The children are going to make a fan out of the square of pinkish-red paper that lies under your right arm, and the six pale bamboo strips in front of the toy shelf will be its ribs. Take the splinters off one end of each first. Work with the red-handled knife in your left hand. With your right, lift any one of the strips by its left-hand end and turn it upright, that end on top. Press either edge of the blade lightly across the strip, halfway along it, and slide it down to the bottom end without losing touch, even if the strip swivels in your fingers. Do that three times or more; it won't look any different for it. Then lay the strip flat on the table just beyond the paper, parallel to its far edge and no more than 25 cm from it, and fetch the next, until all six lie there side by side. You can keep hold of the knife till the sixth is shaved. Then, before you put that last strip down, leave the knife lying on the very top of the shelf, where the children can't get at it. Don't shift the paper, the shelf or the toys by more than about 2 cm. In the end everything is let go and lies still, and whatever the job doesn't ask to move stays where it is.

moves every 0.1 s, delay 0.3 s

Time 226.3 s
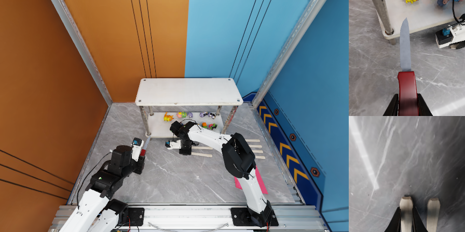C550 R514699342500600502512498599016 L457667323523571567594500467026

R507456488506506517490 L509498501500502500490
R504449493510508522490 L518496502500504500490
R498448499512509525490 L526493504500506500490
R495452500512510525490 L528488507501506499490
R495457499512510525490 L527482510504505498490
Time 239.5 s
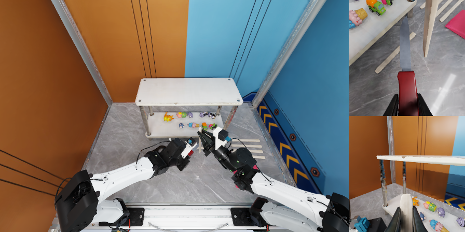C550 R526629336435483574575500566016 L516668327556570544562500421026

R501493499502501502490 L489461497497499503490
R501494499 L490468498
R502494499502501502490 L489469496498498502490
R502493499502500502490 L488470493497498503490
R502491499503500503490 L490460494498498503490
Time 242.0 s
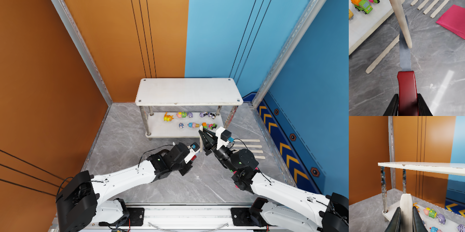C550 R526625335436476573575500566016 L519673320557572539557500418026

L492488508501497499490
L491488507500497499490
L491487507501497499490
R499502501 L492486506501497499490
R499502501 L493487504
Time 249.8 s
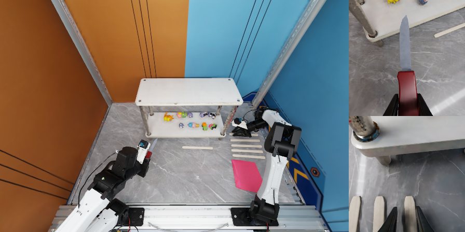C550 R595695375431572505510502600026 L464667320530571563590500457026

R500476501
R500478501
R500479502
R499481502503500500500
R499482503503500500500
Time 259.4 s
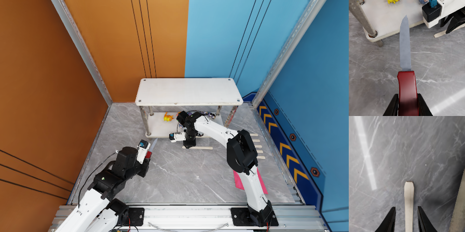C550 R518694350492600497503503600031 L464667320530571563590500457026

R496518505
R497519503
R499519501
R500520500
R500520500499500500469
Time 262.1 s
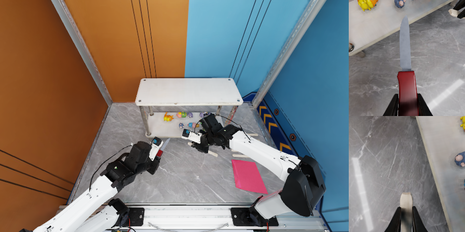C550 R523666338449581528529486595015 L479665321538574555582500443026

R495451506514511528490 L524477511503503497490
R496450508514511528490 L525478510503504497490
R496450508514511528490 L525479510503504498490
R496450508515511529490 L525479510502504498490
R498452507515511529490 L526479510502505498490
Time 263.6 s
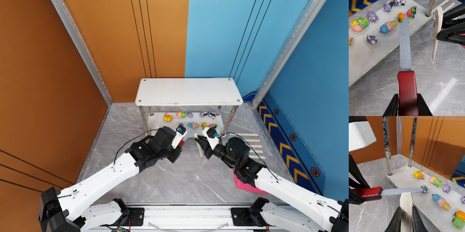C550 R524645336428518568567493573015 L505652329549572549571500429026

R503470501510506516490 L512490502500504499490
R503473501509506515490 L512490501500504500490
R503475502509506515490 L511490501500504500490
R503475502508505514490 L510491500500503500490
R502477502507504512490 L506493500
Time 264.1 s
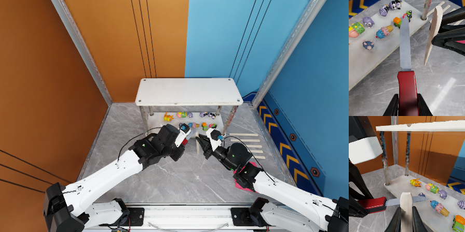C550 R525641336431505572572496569015 L508651330550572548569500428026

R502476502506503510490 L503494500
R502478501506502508490 L502495500
R501481501505502507490 L502494500
R501483501504502507490 L503494500
R501486501503501506490 L502495500
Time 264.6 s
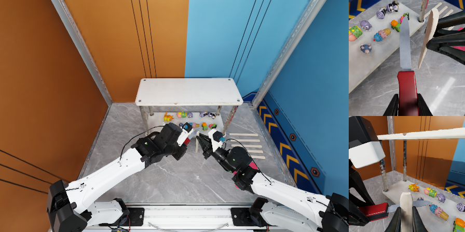C550 R525639337433497574574498567015 L510650330551572547568500427026

R501490500502501504490 L501498500
R500494500
R500497500
hold
hold
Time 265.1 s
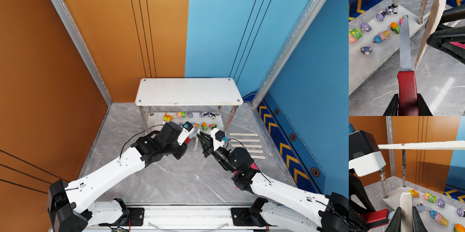C550 R526635337435491575575500566015 L510649330552572547567500426026

hold
L503498497500501500490
L505498493500502500490
L509498490500504500490
L510500487500505500490
L508515490500504500490
L506530492
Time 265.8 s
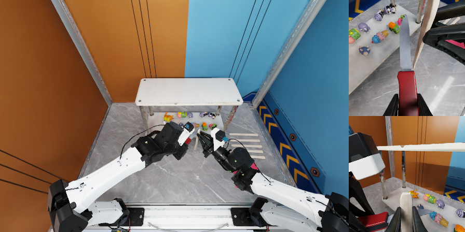C550 R526635337435491575576500565015 L512648328553572545565500424026

L507544491500503499490
R499497500 L505538490499504500490
R499495500 L507536490499504499490
R500494500 L510535492501504497490
R500494500 L511545490500505498490
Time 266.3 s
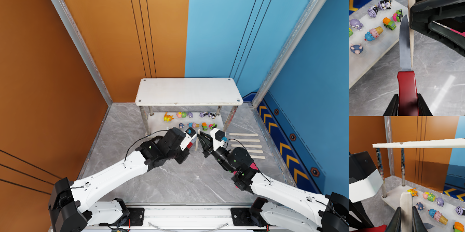C550 R526636337435493576576500565015 L512659326552573544564501423026

R500494500 L509539490499505499490
R500495500 L510537491500505498490
R500495500 L510535492501504497490
R500496500 L510543491501504497490
R500497500 L508535492501504498490
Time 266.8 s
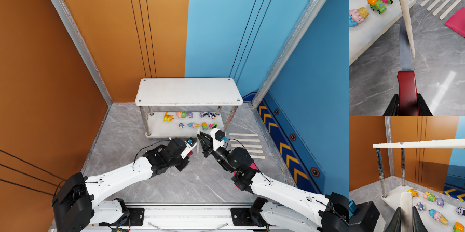C550 R526636337435492576576500565015 L514672324553574542562501421026

L498510504501499497490
L489483517502494496490
R500504500 L488477519503493496490
R501502500 L489464517503495497490
R501500500500500500490 L492456510502497498490
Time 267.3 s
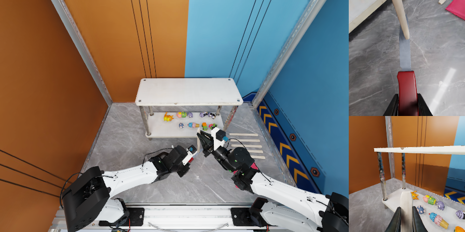C550 R525634337435490575576500565015 L515683322554575540560500420026

R501498500501500501490 L492451507
R500498500 L491464503
R501496499502500501490 L490468499
R501495499502500501490 L489471496498499502490
R501494499502500502490 L490462497
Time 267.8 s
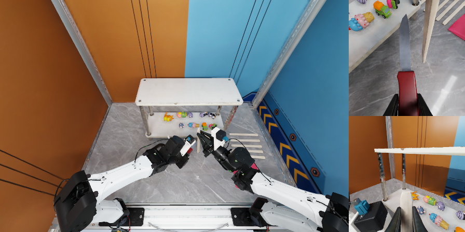C550 R525633337435488575576500566015 L514666329555570546564500423026

R501496499 L491467498
R501495499502500502490 L492465497
R502494499502500502490 L492466495
R502494499503500502490 L493460495
R501496500 L494470495
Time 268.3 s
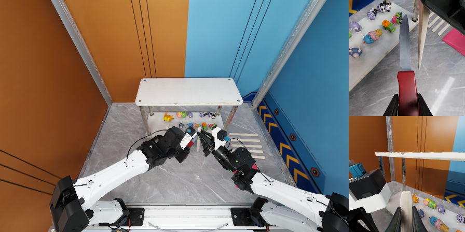C550 R526631337435485575575500566015 L514653329555570545564500423026

R501498500 L498489489498501503490
L502506483497502504490
R500503500 L503523485497502504490
R500503500 L503535490498502502490
R500503500 L504549489498503501490
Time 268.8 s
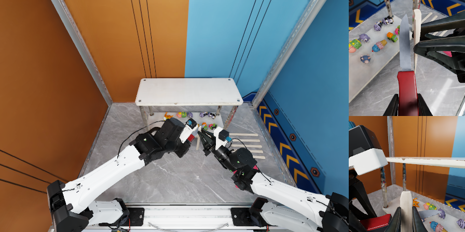C550 R526629336435481574575500566015 L514642327555570545563500422026

R500503501 L503540489498503501490
R500503501 L506532490500504498490
R500503500 L510528494502504495490
R500503500 L511538491502504496490
R500503500 L509530492501504497490
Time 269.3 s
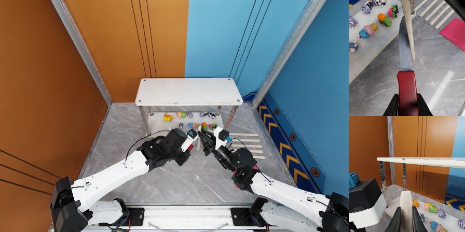C550 R526629336435482574575500566015 L514656325552574542562501422026

R500503501 L510529493502504496490
R500503500 L511534494502504496490
R500502500 L511545491501504498490
L509536492500504499490
L499509505501499497490
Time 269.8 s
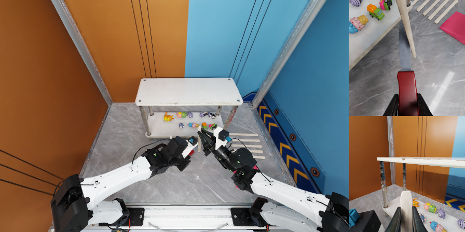C550 R526629336435482574575500566015 L516668323555572542560501420026

L489483518502494496490
L487478519503493496490
R501500500 L488465516503494497490
R501497499501500501490 L491456510502497498490
R501495499502500502490 L491450508
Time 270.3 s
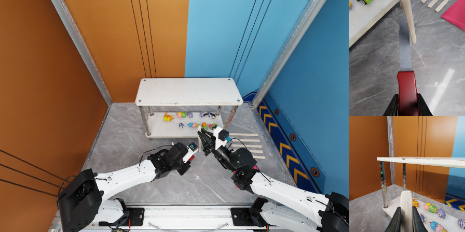C550 R526629336435482574575500566016 L515676324554574541561500421026

R501495498 L490463505
R501494498 L490468499
R501495498502500502490 L489471495498499502490
R502493499502500502490 L491462496
R502494499502500502490 L492468497
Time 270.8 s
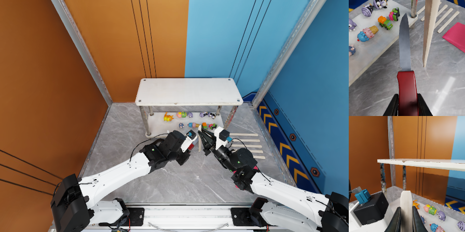C550 R526628336435479573575500566016 L515659328555570545563500422026

R502494498502500502490 L492467496
R501493498503500502490 L491468494498498502490
R502492498503500503490 L493460495
R502494498 L495471496
R501497499 L499492491497500503490
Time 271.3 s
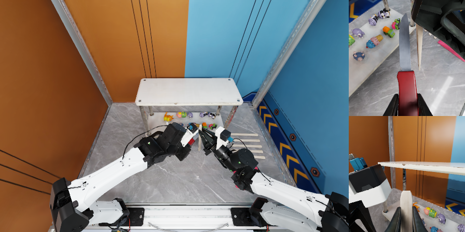C550 R526626336436476573575500566016 L514645328555571544562500422026

L502512485496502505490
L504529486496503504490
L504539489497502502490
L505553487497503502490
L504538489498503500490
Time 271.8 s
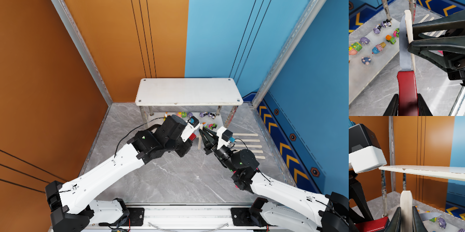C550 R526624335436473572575500566016 L515636327555570546563501422026

L507529491500504497490
L510525493502504495490
L511535490502505495490
L509528490502504496490
L510527490502505496490
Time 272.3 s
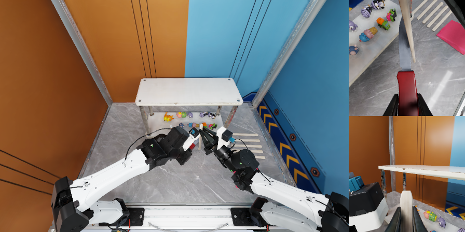C550 R526624335436474572575500566016 L515654324553574542561501421026

L512529491502505496490
L512539489501505496490
L510533489500505498490
L500512501500500498490
L490488514501496497490
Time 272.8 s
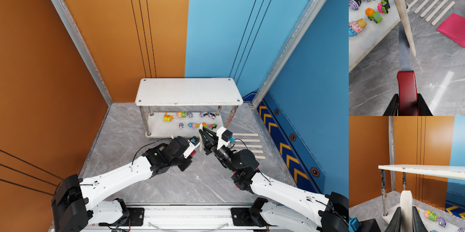C550 R526624335436474573575500566016 L517667321555573541559501419026

L488480518502494497490
R500498499 L488466516502495497490
R501496499501500501490 L492456509502497497490
R501494499502500502490 L491449506
R501494499 L490463503
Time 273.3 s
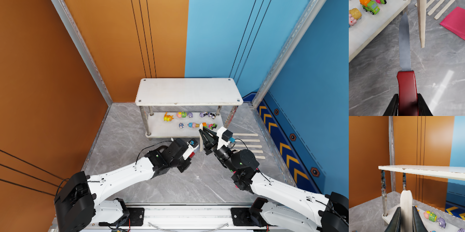C550 R526624335436473572575500566016 L516668324554573541560500420026

R501493498502500502490 L489468500
R502493498502500502490 L489470496498499503490
R502492498503500502490 L491461497
R502493499 L493470498
R502493498503500502490 L493474497
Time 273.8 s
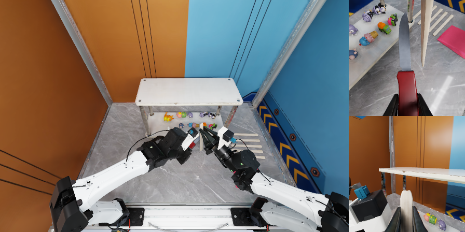C550 R527622335437471572575500566016 L515652326556571543561500421026

R501493498502500502490 L492478495497499504490
R502493498502500502490 L494469496497498504490
R501494498 L495476497498498502490
R501496499 L499493491498500503490
R501497499 L502510485497503505490
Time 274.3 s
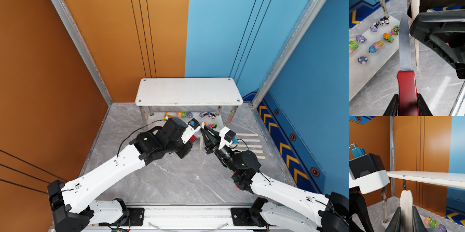C550 R527620334438467571575500566016 L516634327557569544561500421026

R501497500 L504526486497503504490
R501497499 L505539487497503503490
R500497499 L507553485496504502490
R501497499 L506540487497504501490
R501497500 L508530489500505497490
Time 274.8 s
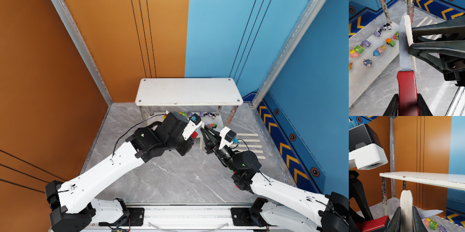C550 R527619334438466571575500566016 L516634326555570545562502421026

R501497500 L510525491502505495490
L511535488502505495490
L510527489501505496490
L511527489501505496490
L512526491502505495490
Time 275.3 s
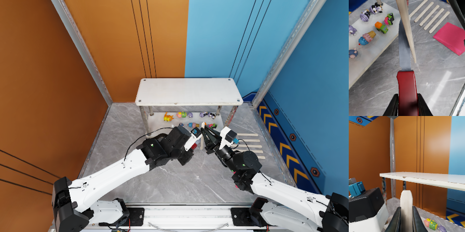C550 R527619334438466571575500566016 L517652322553574540559501419026

L512532489502505496490
L510531489501505497490
R500498500 L505515496501503497490
R500498500 L500503502500501497490
R500498500 L496496505500499498490
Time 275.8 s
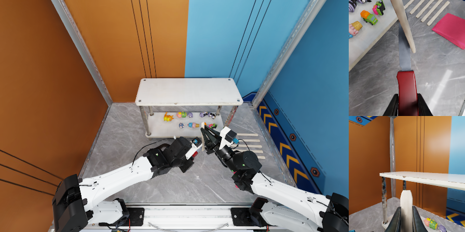C550 R527619334438467571575500566015 L519664319556573539557501418026

R500498500 L496494506
L494492507501498498490
L494490507501497498490
L493489507501497499490
R499502500 L493488507501497498490
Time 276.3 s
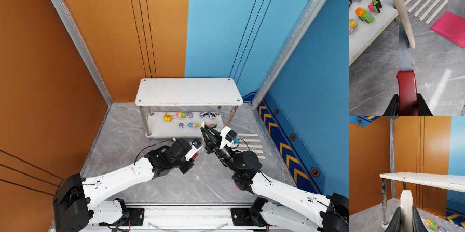C550 R527618334438465570575500566015 L519665320557573539556500417026

R499502500 L492488507501497498490
R500502500 L493491505
R500502501 L495491502
R500502501 L497490501
R499502500 L497490501
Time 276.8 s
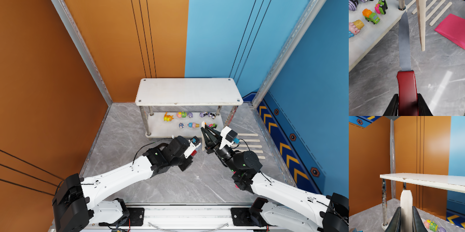C550 R528618334438465570575500566015 L517664322555573540558500419026

R499502500 L497490501
R499502500 L497491501
R500502501 L498492502
R500502501 L498496502
R500502501
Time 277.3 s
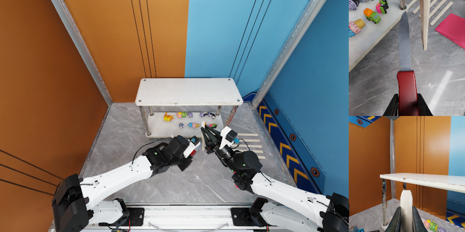C550 R528618334438465570575500566015 L517662322556572540558500419026

R500502500
R499502500
R499502500
R500502501
R509510504498498496490 L489490500
R518519507497496491490 L478480500500499500490
R525526508495493488490 L469470500
R514523501495492491490 L478476498
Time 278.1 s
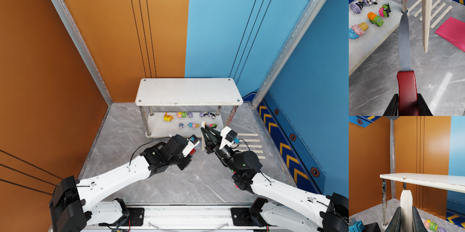C550 R528619334438466570575499566015 L516661323556572541559500419026

R509528498493489490490 L480478496501500500490
R509533499492488488490 L479482495500499501490
R519536502491489486490 L473477497500497501490
R512529499493490490490 L480480498
R508529496493488489490 L482477498501498500490
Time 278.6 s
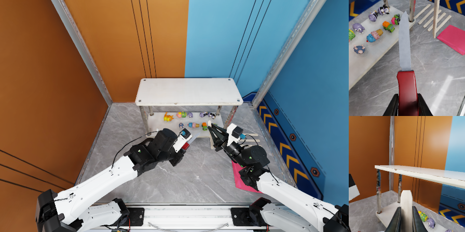C550 R538624339432476569572493569015 L506650323557569545561500421026

R510530496494487488490 L482478497500498500490
R519534501493488486490 L477473499500496500490
R512526500495490490490 L483479498500497499490
R509522499496489489490 L483477498501497499490
R510520499497488488490 L482478497500497499490
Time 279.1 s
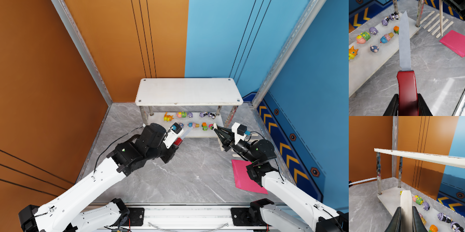C550 R548634343426492566567490574015 L498637324556566550566501425026

R519522503497488487490 L478472500500495499490
R513519501497491490490 L484479499500497499490
R511523499496489490490 L484479498501497499490
R513524499495488489490 L483480497500497500490
R521527503495489487490 L479472499501496499490
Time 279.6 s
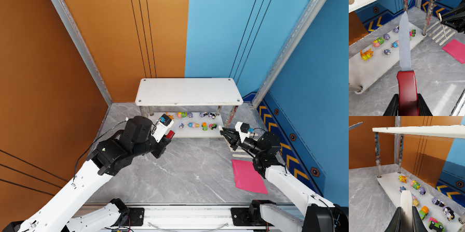C550 R557642346421506561560487579015 L490624325556560557571501430026

R514522499496491490490 L485479499
R512526495495489490490 L485480499500498499490
R514528495494489490490 L484481499499497499490
R521530499493488488490 L481473501500496499490
R514525495494491492490 L488482501
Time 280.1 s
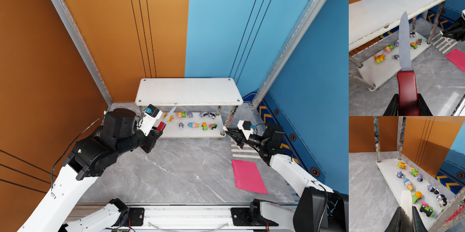C550 R564649349418520553551482584015 L483612325554556563575501434026

R512526491493490492490 L489485505498498500490
R513527489493489492490 L488487510497498500490
R520527496493489490490 L484480515498497499490
R524531497492490489490 L490484525
R522532493491489488490 L497492533498501499490
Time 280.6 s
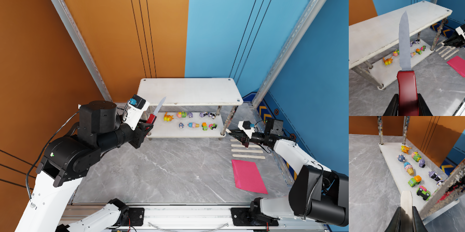C550 R572658353418535545540480589015 L475600326551552569580501440026

R521532492490489488490 L503501541497502500490
R522531493490489488490 L506508546496503500490
R523530494489490488490 L507506547498503500490
R523530495489490488490 L508503547
R514522491490493492490 L508500534
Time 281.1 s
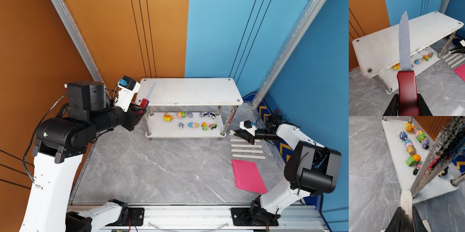C550 R584668358421551535528479594015 L470593339549551571582500443026

R513521496490493493490 L507499536
R514521502489493493490 L506499539
R519523512490493492490 L506499549
R512520503490495495490 L506504539
R505515506490496498490 L506508539
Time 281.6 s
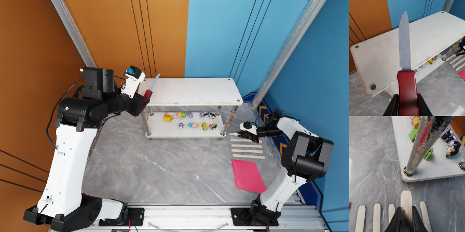C550 R593676362428565525516480597015 L471593352550551570582499442026

R500509513490497500490 L506507539
R500507527492498501490 L506503547
R495508513491498502490 L505510536
R490508512489499504490 L505525532495501501490
R489506516488500505490 L505534529495501501490
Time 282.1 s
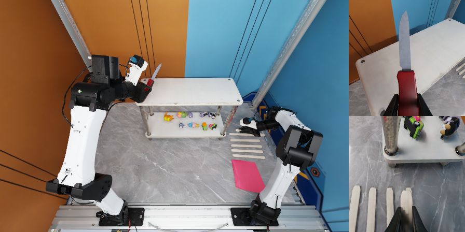C550 R601681375434572523511479597015 L472591368550548572582501442026

R491504527490500504490 L505536535496502500490
R490507512489500505490 L504539531497501500490
R488508494487501506490 L504537524
R489507482486501506490 L504530515
R491505484489501505490 L504512507504501499490
